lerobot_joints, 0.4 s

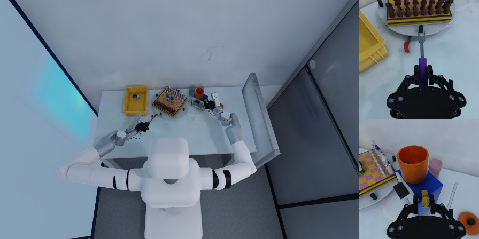R joints 29 44 -28 -88 46 30 8, 617 -245 151, 82 37 -43, 41 -91 1, 20. L joints -53 78 83 -116 -70 9 4, 448 195 107, 68 -50 -54, -60 -80 0, 16. Camera -175 -29 1339, 47 -1 -88, 0 -100 1
{"right_j1.pos": 28.5, "right_j2.pos": 44.2, "right_j3.pos": -27.9, "right_j4.pos": -88.0, "right_j5.pos": 46.5, "right_j6.pos": 29.7, "right_j7.pos": 7.5, "right_grip.pos": 29, "left_j1.pos": -53.3, "left_j2.pos": 77.7, "left_j3.pos": 83.1, "left_j4.pos": -115.7, "left_j5.pos": -69.8, "left_j6.pos": 9.0, "left_j7.pos": 3.7, "left_grip.pos": 23}

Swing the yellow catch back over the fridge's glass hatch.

{"right_j1.pos": 26.1, "right_j2.pos": 41.2, "right_j3.pos": -26.3, "right_j4.pos": -92.2, "right_j5.pos": 47.2, "right_j6.pos": 32.2, "right_j7.pos": -1.7, "right_grip.pos": 28, "left_j1.pos": -52.5, "left_j2.pos": 82.7, "left_j3.pos": 83.6, "left_j4.pos": -113.6, "left_j5.pos": -68.2, "left_j6.pos": 4.7, "left_j7.pos": -3.2, "left_grip.pos": 1}
